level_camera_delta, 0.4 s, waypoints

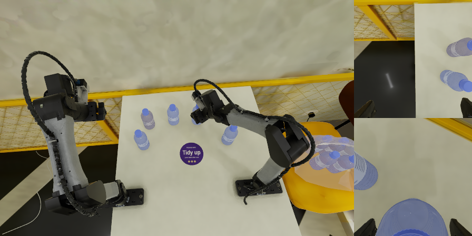R 89 818 498, -37 78 51, 81 0 59, 80. L -341 604 367, -4 89 46, 100 0 9, 93. Camera 919, -2 87 49, 100 3 0

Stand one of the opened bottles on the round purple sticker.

R500500500500500500494 L500500500
